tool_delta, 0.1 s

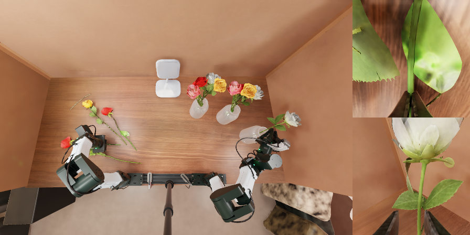R 540 745 114, 53 4 85, 81 26 -52, 25. L -415 984 60, 0 100 0, -9 0 100, 5. Camera 998, 4 97 24, 100 -4 0

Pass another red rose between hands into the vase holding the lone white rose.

R491497454502497501501 L498500498500499501495
